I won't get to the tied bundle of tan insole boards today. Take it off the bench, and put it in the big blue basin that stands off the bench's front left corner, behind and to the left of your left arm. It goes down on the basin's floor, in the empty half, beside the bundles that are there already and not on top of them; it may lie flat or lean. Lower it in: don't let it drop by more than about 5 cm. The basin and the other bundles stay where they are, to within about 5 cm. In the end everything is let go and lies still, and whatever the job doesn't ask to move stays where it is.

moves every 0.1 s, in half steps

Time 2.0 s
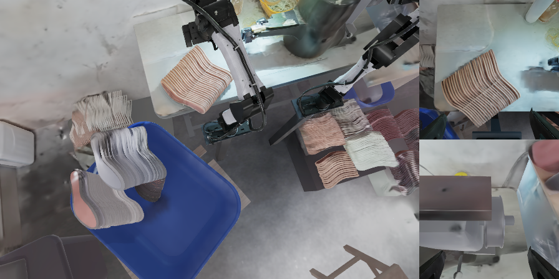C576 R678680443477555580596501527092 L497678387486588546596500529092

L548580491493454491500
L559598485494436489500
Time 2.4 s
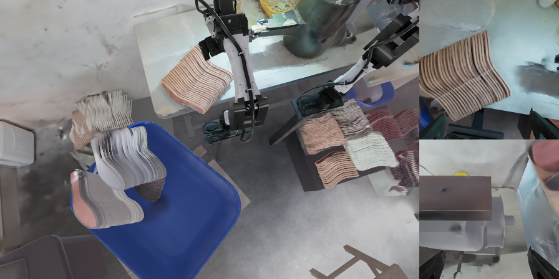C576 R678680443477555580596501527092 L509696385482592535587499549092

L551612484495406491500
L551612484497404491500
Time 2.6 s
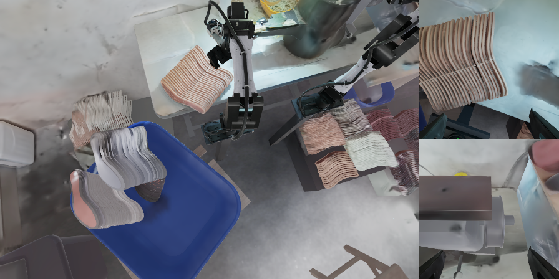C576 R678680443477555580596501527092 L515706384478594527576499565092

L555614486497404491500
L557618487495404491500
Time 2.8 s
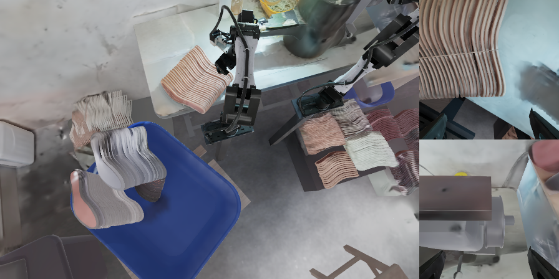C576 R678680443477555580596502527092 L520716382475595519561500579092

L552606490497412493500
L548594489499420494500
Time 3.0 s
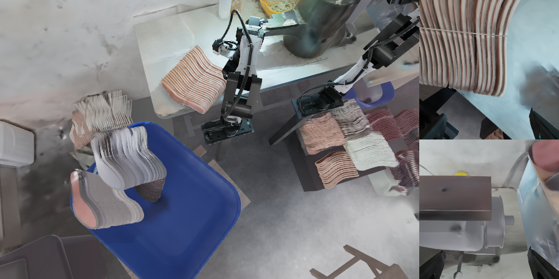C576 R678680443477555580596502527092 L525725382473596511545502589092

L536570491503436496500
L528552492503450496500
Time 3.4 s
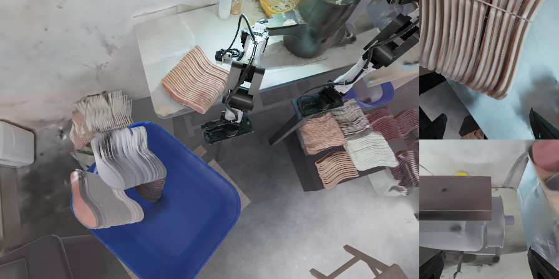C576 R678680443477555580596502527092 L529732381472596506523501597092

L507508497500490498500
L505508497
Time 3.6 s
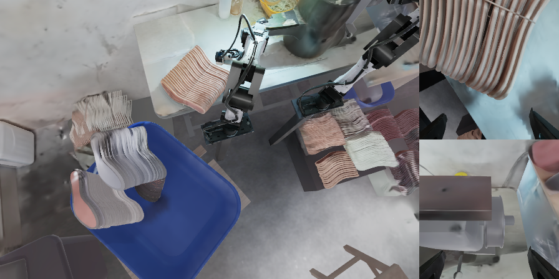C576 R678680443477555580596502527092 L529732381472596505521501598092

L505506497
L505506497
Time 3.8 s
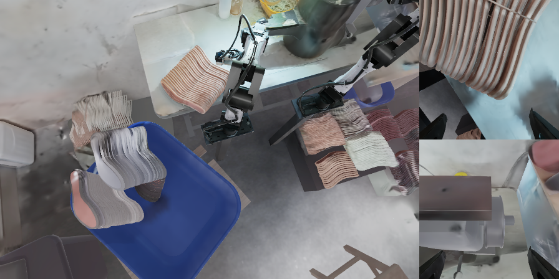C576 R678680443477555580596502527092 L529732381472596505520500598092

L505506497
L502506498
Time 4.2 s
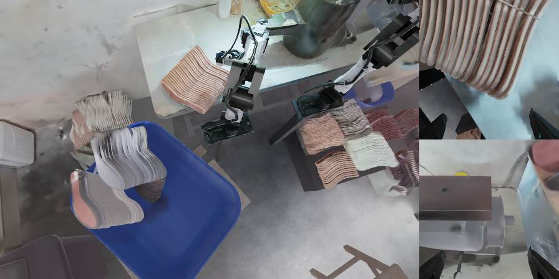C576 R678680443477555580596502527092 L529733380473596505520501598092

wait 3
L498520500
L496540499
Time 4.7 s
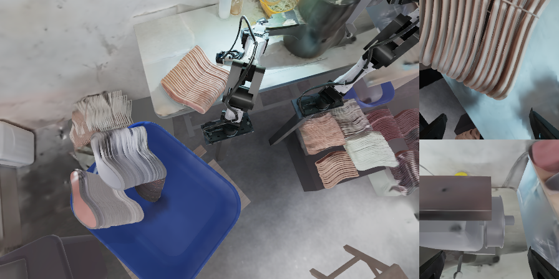C576 R678680443477555580596502527092 L529735381473596506520500598092

L491564495
L485576492
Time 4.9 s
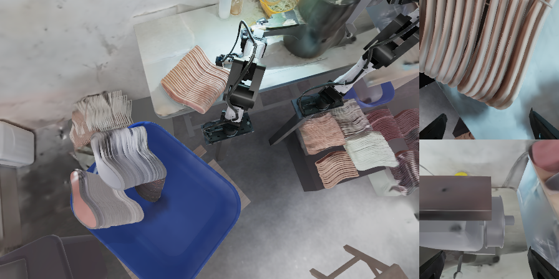C576 R678680443477555580596502527092 L530741381473596507520499598092

L470560487
L456540485495502503500
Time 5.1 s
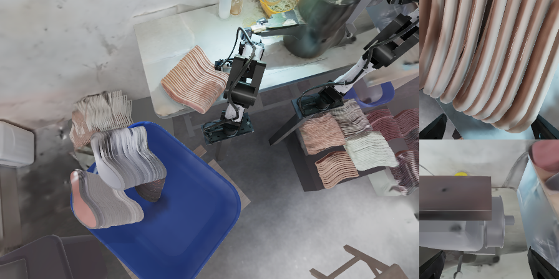C576 R678680443477555580596502527092 L528747380473596506519500598092

L443518489498506502500
L439506489498514502500
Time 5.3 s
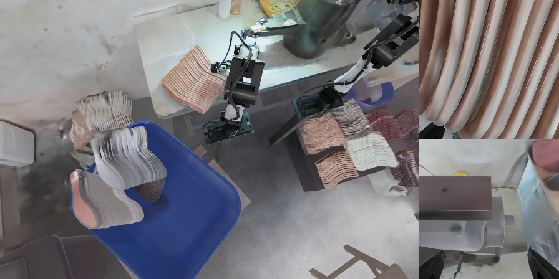C576 R678680443477555580596502527092 L524749379474596505519500598092

L429494487500524502500
L416492481499530504500
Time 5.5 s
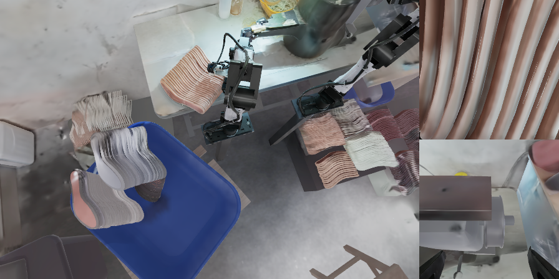C576 R678680443477555580596502527092 L521749379479597508524497597092

L393492475496536510500
L378492477496542516500
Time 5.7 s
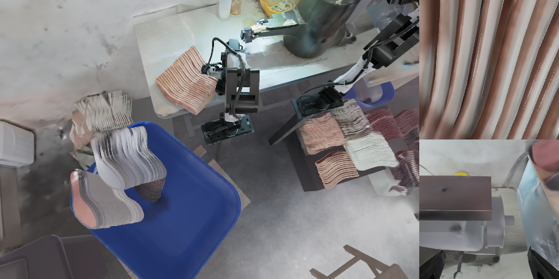C576 R678680443477555580596502527092 L515749377482598509529496596092

L374492480497548520500
L373492484497552520500
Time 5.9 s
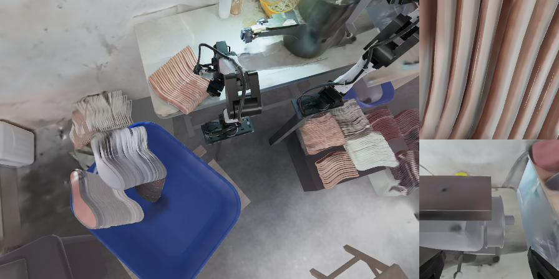C576 R678680443477555580596502527092 L507750376483598512535495593092

L374492491495556519500
L373490497495558519500
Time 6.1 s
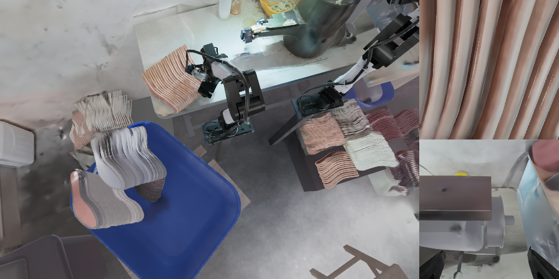C576 R678680443477555580596502527092 L498750375484598514544494590092

L376490505495560519500
L376488515495560517500
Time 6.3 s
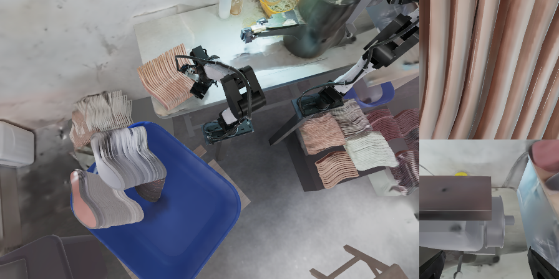C576 R678680443477555580596502527092 L493751374485598515552495585092

L379486526499556518500
L500500500500500500500
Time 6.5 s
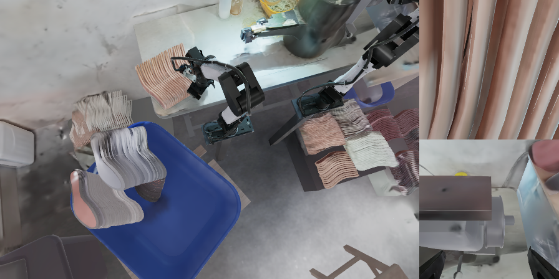C576 R678680443477555580596502527092 L492751373487598513556496583092

L500500500500500500500
L491496505
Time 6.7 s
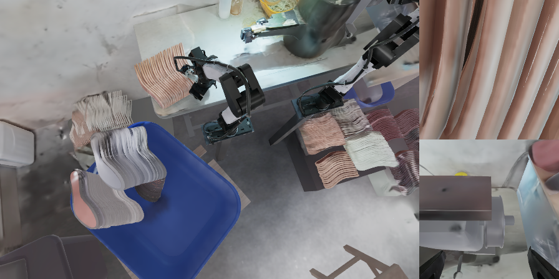C576 R678680443477555580596502527092 L493752373487598512555497584092

L489498506
L493498503
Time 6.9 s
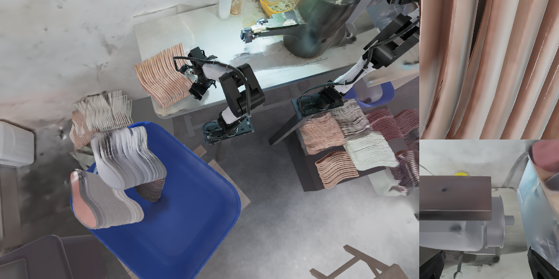C576 R678680443477555580596502527092 L493752373486598513555497584092

L493498503
L488488502505506507500
L480480501506510513500
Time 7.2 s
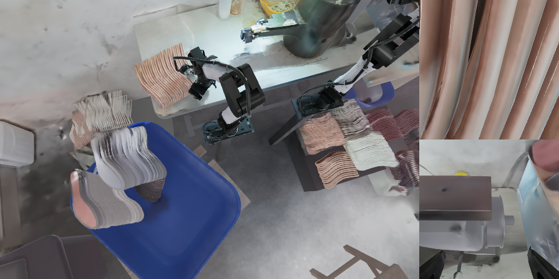C576 R678680443477555580596502527092 L492751373486598513555497583092

L465470501509516520500
L453464501508518524500
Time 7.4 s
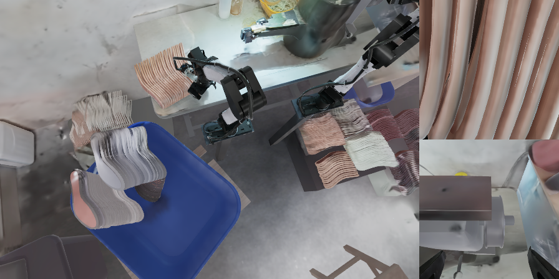C576 R678680443477555580596502527092 L491750374483597517558496581092

L435470504507524521500
L424480506502530514500
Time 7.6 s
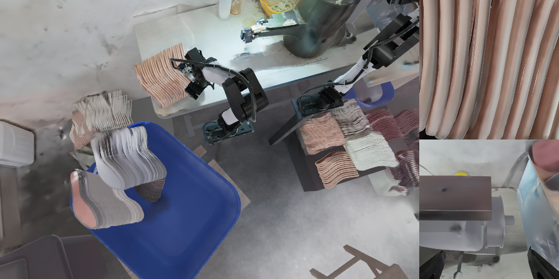C576 R678680443477555580596502527092 L488749373482596519562496579092

L410484518502538510500
L390482530502544514500
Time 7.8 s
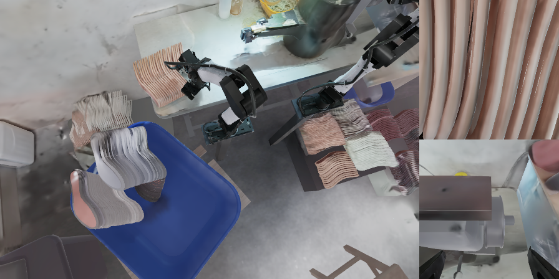C576 R678680443477555580596502527092 L484749373486597520566495575092

L404480530503538517500
L405476536505540519500
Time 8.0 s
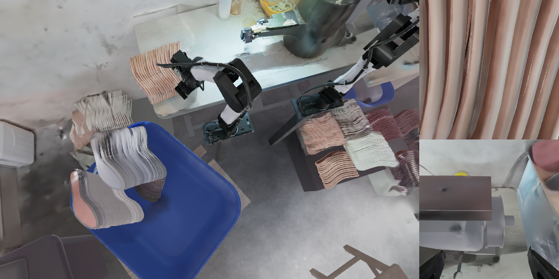C576 R678680443477555580596502527092 L479750374487597520572495570092

L411474541505540517500
L406472546508538515500
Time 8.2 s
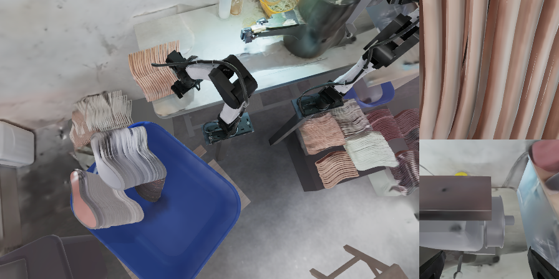C576 R678680443477555580596502527092 L475750374488597519576497565092

L423470543510532516500
L432468544512530516500
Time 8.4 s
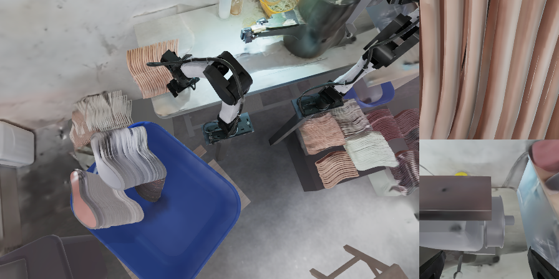C576 R678680443477555580596502527092 L471751375489598519580498560092

L436468545514526514500
L436466549514526512500
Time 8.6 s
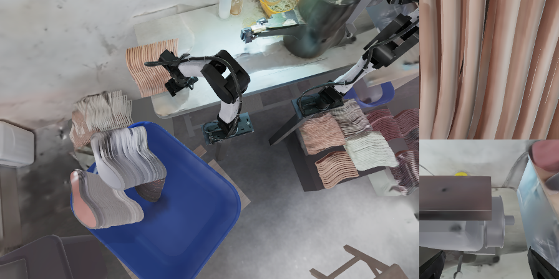C576 R678680443477555580596502527092 L469751376489598519582498557092

L440466549516524513500
L444466548516522513500
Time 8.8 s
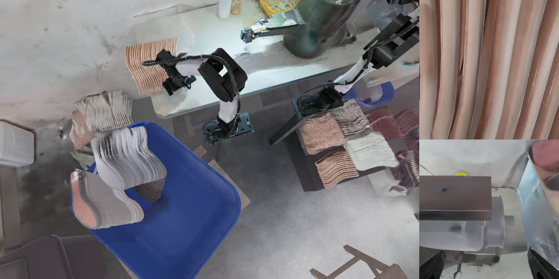C576 R678680443477555580596502527092 L467751377490598519584498555092

L451466545516520513500
L453466545516520513500
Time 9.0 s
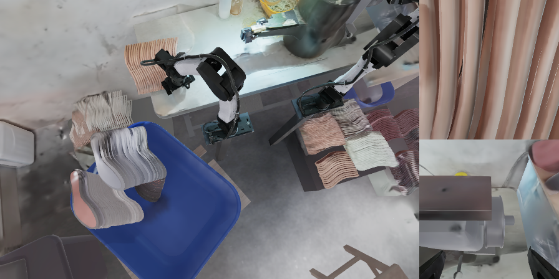C576 R678680443477555580596502527092 L466751377490598519585498553092

L450464547517520511500
L450464549517520511500
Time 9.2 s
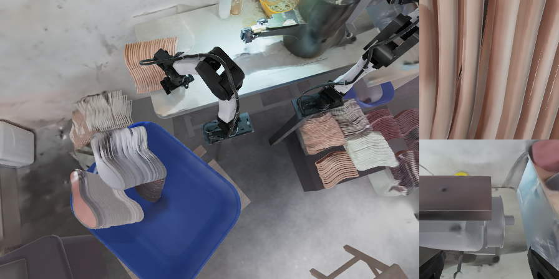C576 R678680443477555580596502527092 L465751378490598519586499551092

L452464547519518511500
L459464544519516511500
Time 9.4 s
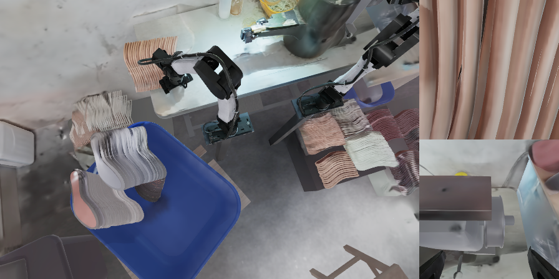C576 R678680443477555580596502527092 L464751378491598519587499550092

L463464541519514511500
L463464541519512511500
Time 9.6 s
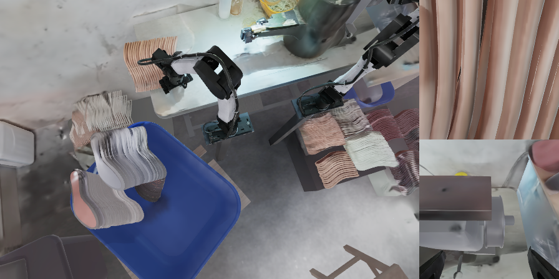C576 R678680443477555580596502527092 L464751378491598519587498550092

L463464541519512511500
L463464541517512511500
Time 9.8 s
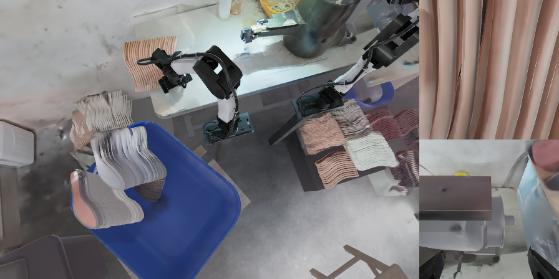C576 R678680443477555580596502527092 L463751379490597521587498548092

L470466538515510510500
L478470527513508508500
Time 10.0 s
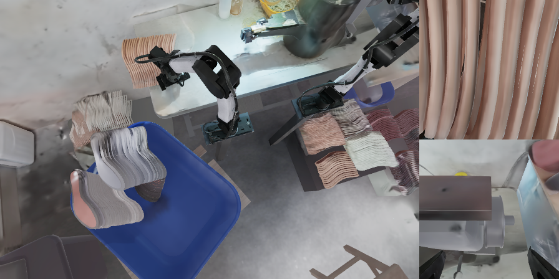C576 R678680443477555580596502527092 L461749382489596525589498545092

L490482513507502505500
L495488503
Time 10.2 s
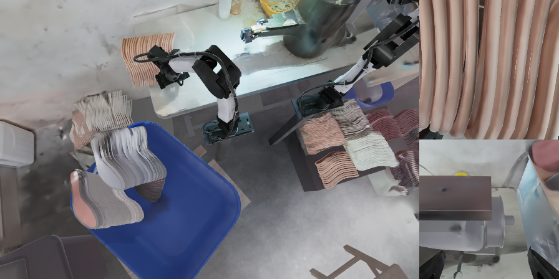C576 R678680443477555580596502527092 L460748383489596527590498544092

L496490501
L496490501
L496490501
L496492501
L498492502
L498492500
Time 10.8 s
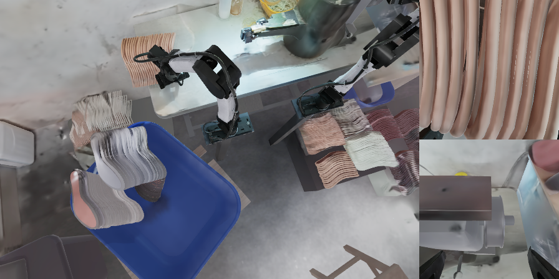C576 R678680443477555580596502527092 L460748383488596527590498544092

L498494500
L498496500
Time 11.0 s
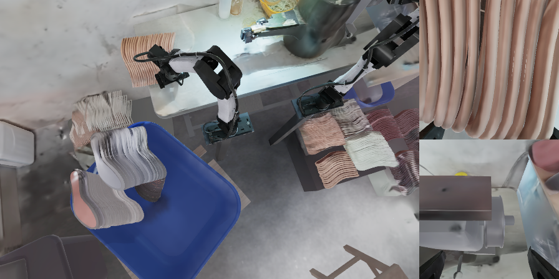C576 R678680443477555580596502527092 L460747384488595528590499544092

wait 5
L500504498
L500504498
L500504498
L501504496
L490502502498504500500
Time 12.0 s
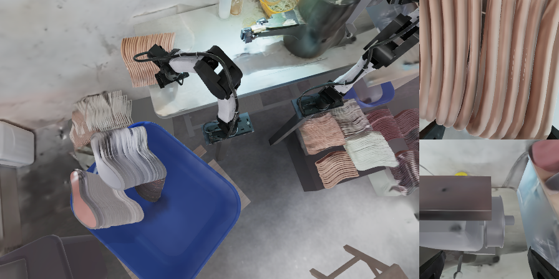C576 R678680443477555580596502527092 L459746384487595528590499545092

L478502511498510500500
L458502522498522500500
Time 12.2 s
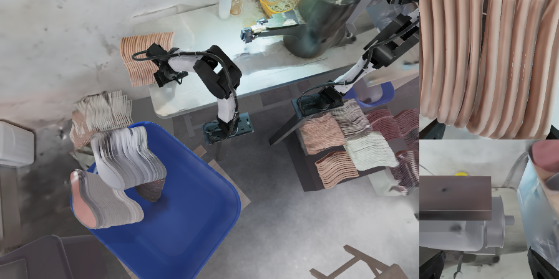C576 R678680443477555580596502527092 L457745385487595528590499544092

L445508528498532498500
L447512530498538498500
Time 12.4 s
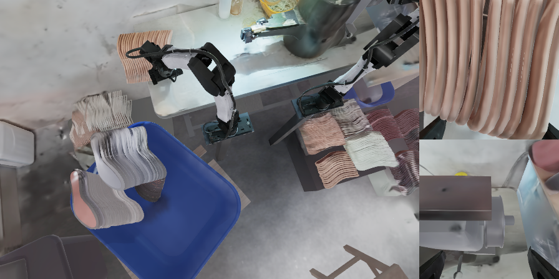C576 R678680443477555580596502527092 L451745387488595528592501539092

L459514530499538496500
L473516528501536494500
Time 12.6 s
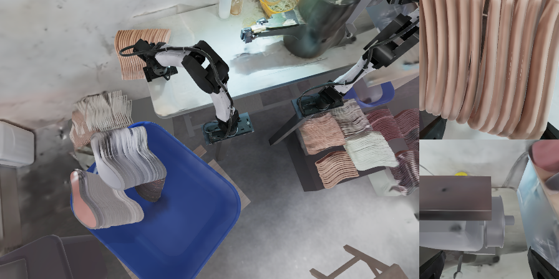C576 R678680443477555580596502527092 L447744389489595528594502533092

L491516521501530494500
L497518520503528492500
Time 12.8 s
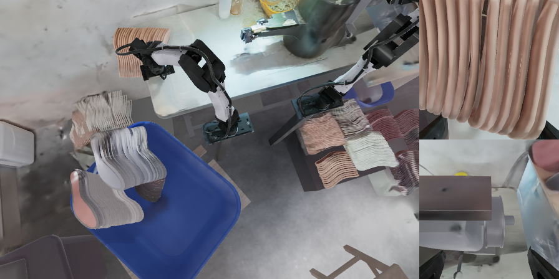C576 R678680443477555580596502527092 L444744390489595528596502529092

L501518518501526492500
L499518522503524492500
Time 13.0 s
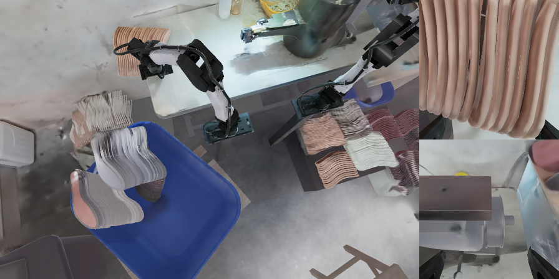C576 R678680443477555580596502527092 L442744390490596528597503525092

L503520523504524490500
L505520521504522490500
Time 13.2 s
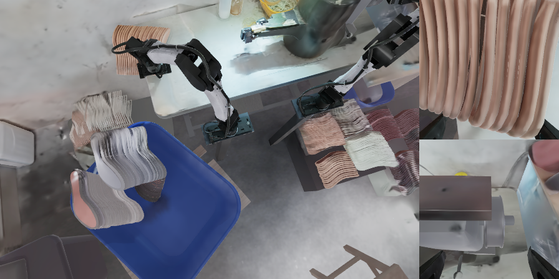C576 R678680443477555580596502527092 L441744391490596528597503523092

L507522521504522490500
L509522522504522488500
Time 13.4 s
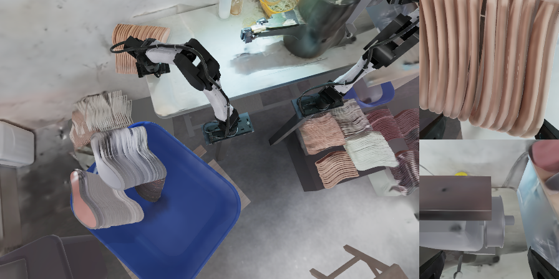C576 R678680443477555580596502527092 L440744392491596528598503520092

L511522520504520488500
L515522519504518488500
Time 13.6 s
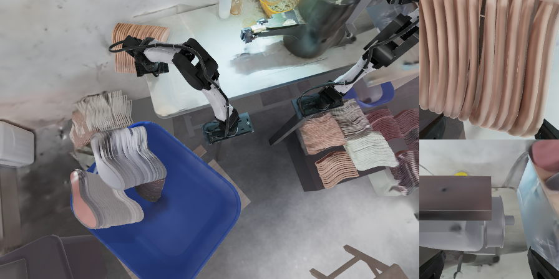C576 R678680443477555580596502527092 L439744393491596528598504518092

L520524515504516488500
L522524514504514488500
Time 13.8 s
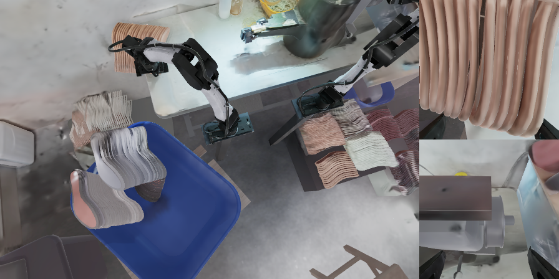C576 R678680443477555580596502527092 L438744393491596528598504518092

L524524514504514488500
L524524512504514488500
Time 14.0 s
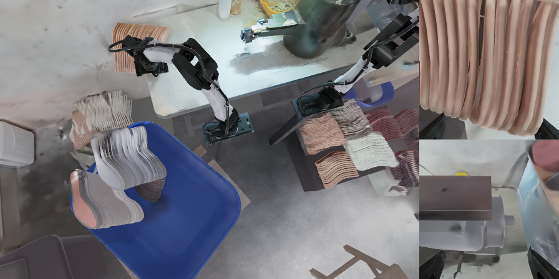C576 R678680443477555580596502527092 L438744393491596528598504517092

L524524514504512488500
L524522514504512488500
